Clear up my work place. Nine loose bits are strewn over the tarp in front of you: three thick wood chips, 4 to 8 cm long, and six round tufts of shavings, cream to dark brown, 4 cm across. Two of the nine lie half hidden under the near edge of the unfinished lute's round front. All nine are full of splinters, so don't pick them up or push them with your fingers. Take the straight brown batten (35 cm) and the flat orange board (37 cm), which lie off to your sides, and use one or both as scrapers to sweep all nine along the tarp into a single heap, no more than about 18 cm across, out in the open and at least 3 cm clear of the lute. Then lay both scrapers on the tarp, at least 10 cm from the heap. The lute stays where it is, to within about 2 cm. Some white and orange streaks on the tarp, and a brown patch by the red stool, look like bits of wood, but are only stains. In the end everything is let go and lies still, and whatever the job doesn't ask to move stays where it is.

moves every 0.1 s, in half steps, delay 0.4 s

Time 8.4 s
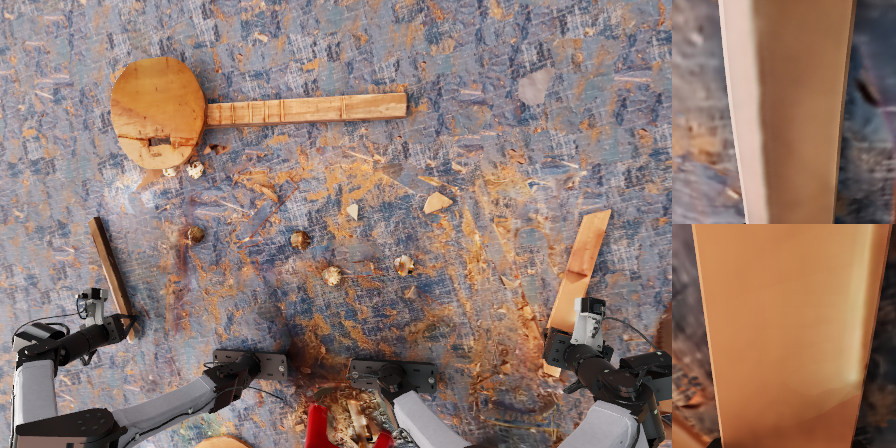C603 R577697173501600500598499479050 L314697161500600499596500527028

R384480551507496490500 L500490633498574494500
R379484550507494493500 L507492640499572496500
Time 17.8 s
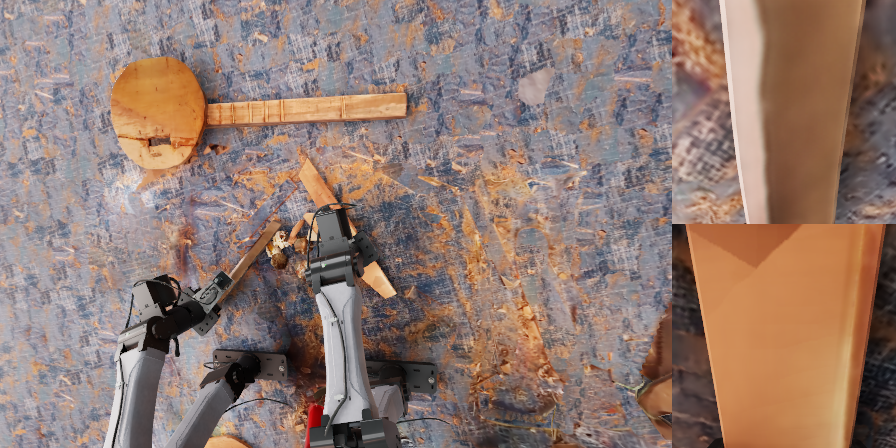C603 R470696213502600494580502560049 L381696175499600494578497438027

R508510494503488498500 L484496509503494508500
R506508505505494496500 L483496514503494508500
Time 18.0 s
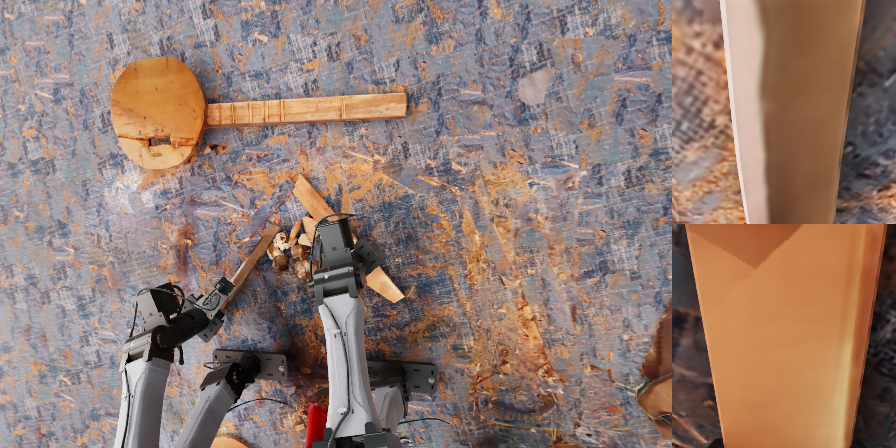C603 R472696206503600494571502570049 L383696171499600494581497442027

R506508505505496496500 L483496514503494508500
R506508505505496496500 L483496514503494508500
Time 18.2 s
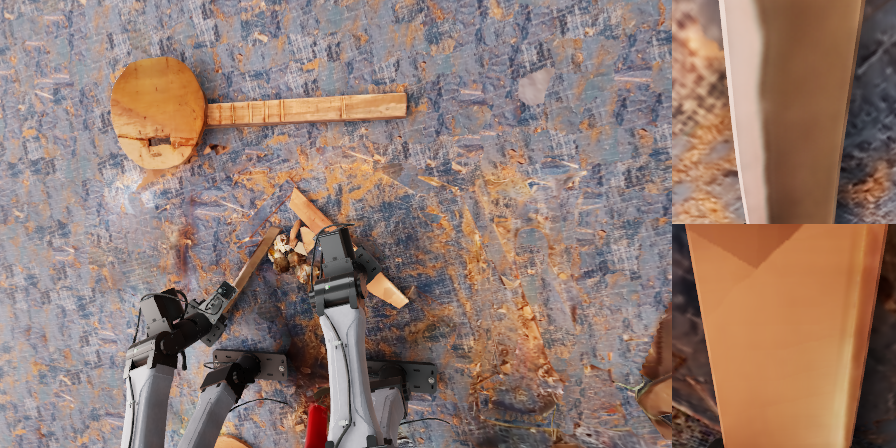C603 R472696204503600493568503573049 L384696170499600494582497443027

R506508505505496496500 L482496516503494508500
R506508505505496496500 L482496516503496508500
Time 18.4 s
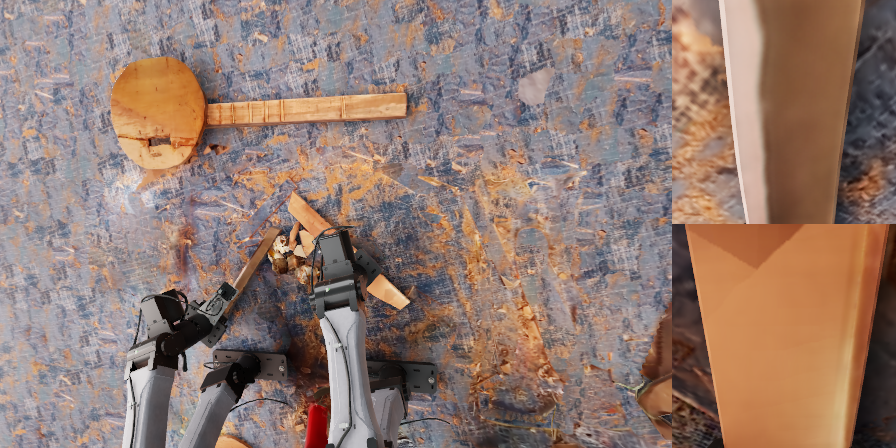C603 R472696204503600493568503573049 L384696170499600494582497443027

R505508504505496496500 L482496516503496508500
R505506504 L482496516503496508500
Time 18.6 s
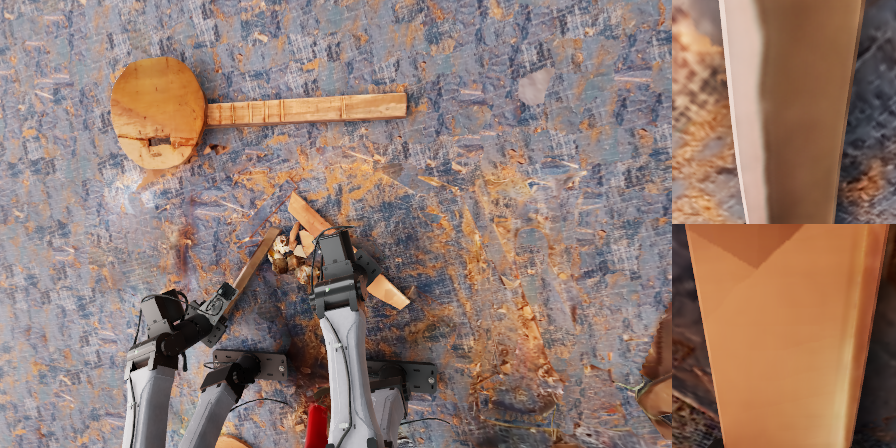C603 R472696204503600493568503573049 L384696170499600494582497443027

R504504502 L483496514505496506500
L484496516505498506500
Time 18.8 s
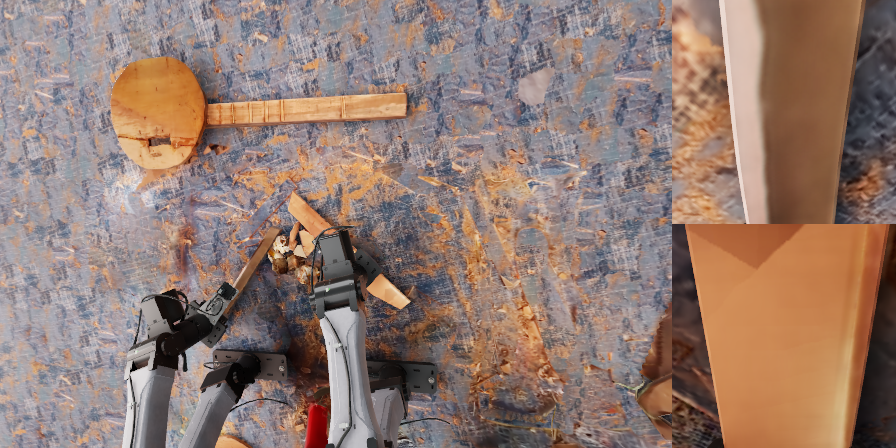C603 R473696204504600494567502574049 L384696170499600494583497444027

L488496514506500505500
L491496511505500504500
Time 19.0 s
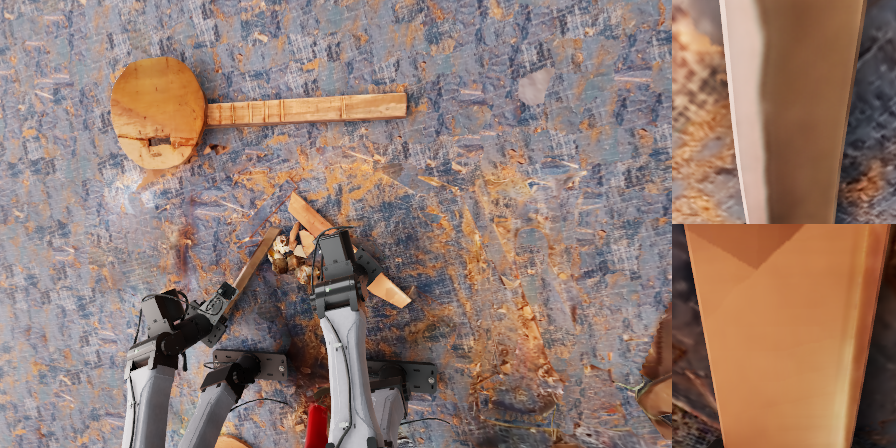C603 R473697205504600495567501574049 L384696170499600493583497444027

L496498508
L498498504
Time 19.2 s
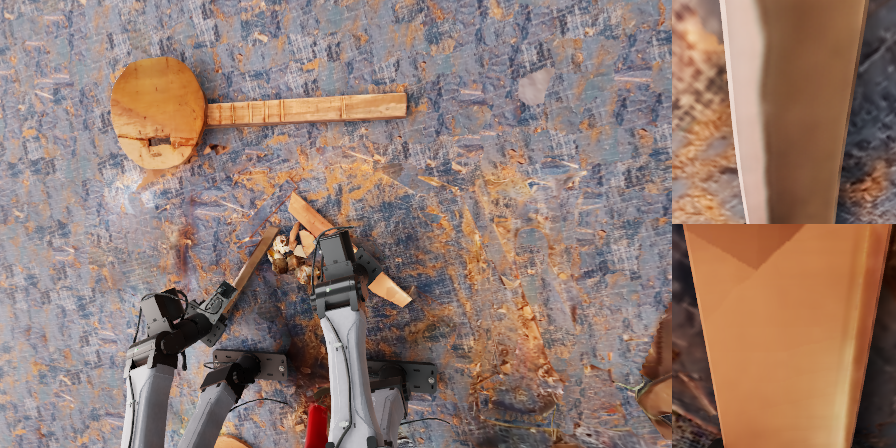C603 R473697205505600495566500575049 L383696170498600493583498445027

hold
hold
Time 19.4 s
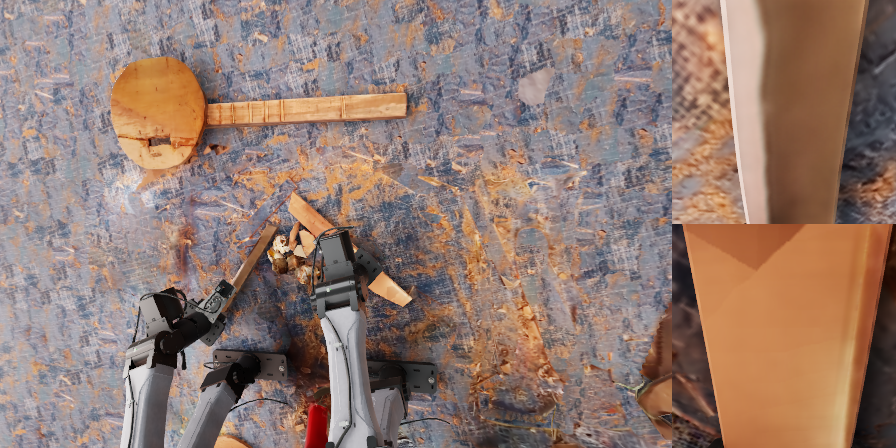C603 R473697205505600495566500575049 L382696171497600494583499445027

hold
R516484508496498501506 L482484513500504500506
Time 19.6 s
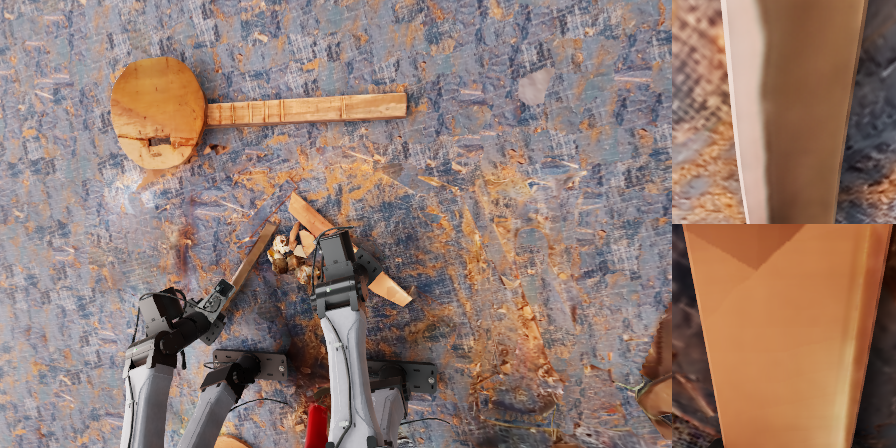C603 R473697205505600495566500575049 L382696172497600495583500445027

R533470515492496499500 L463470524501506502500
R556472544494496499500 L432474542501506502500
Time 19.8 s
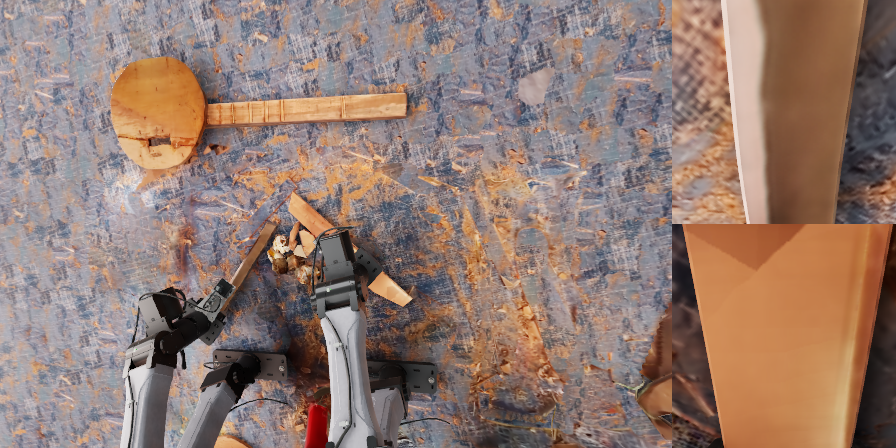C603 R473697205505600495566500575049 L382696172497600495583500445027

R575478570 L417488545500506500500
R584496580496500501500 L412506539495504496500
R586508576493500500500 L410510543495504496500
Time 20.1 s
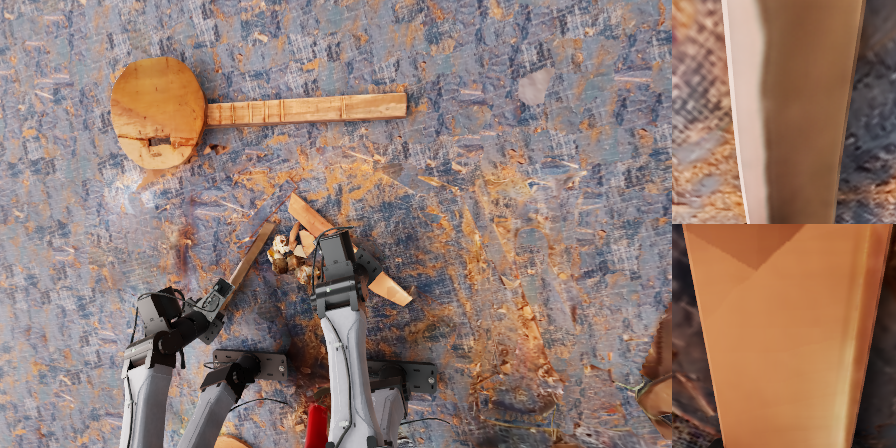C603 R474696205505600495565501576049 L379694175495600498584503446027

R579512572496502501500 L417510545499504498500
R569514571498502501500 L424514542
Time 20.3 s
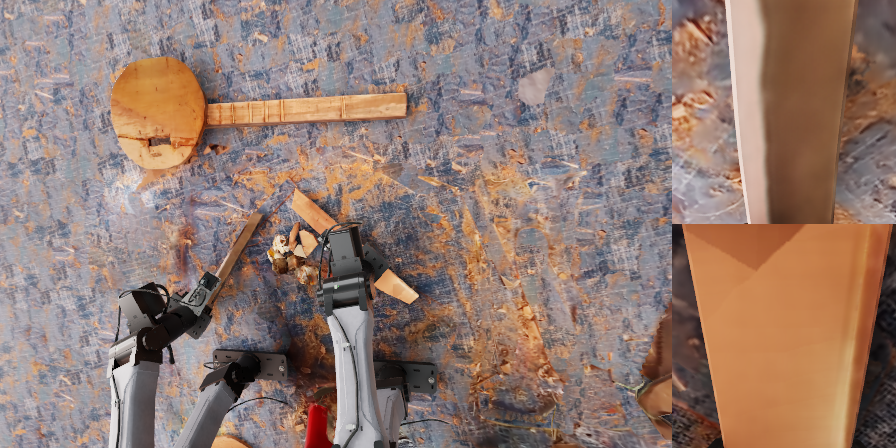C603 R482693213505600497567499575049 L370692180494600497585504448027

R546516551498502501500 L453518527500504497500
R531518532 L473522514498504497500
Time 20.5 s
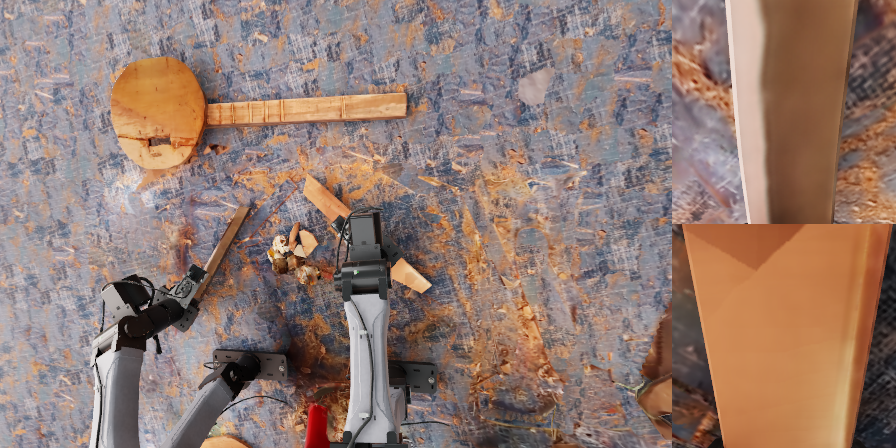C603 R487693218505600497568499574049 L364692182494600496586503449027

R513520511495502504500 L497524500496504495500
R505518506 L509524491495504494500
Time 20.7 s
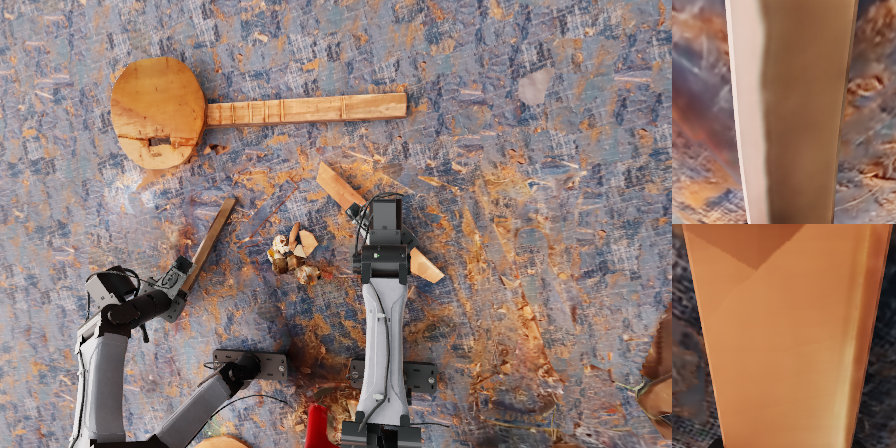C603 R493694224505600498569498572049 L357692187494600497586504450027

R505516506497502502521 L509520489495504494524
R505514506497502502521 L511520487495504494524
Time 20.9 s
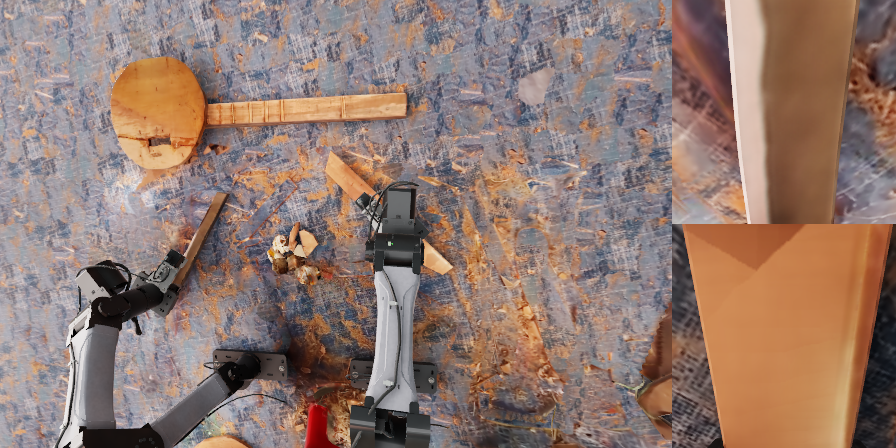C603 R496695226505600497569499572049 L354694189493600497586504450027

R503514508497502502513 L511520487495504494514
R503514508 L512520486494504492500
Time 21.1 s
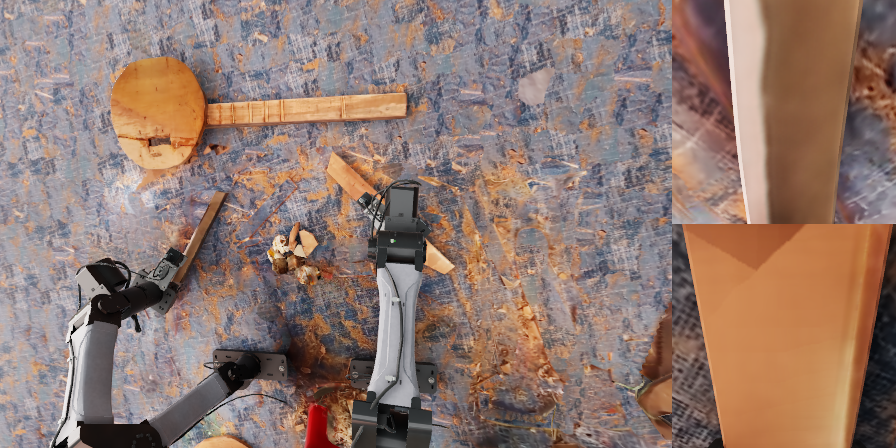C603 R496696226505600496569499572049 L353694189493600497586504450027

R503514508 L514520485494504492500
R503514508 L513520483494504492500
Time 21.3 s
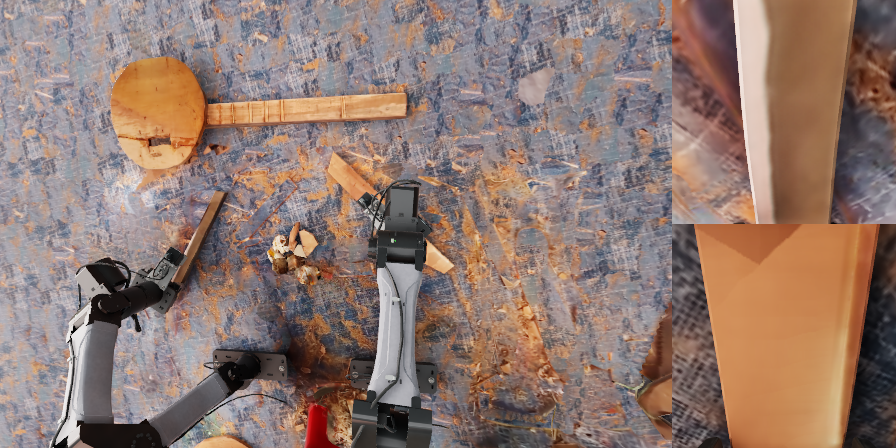C603 R496696226505600496569499572069 L353694189493600497586505450050

R503486508 L514492485494504492500
R503452508 L513462488495502494500
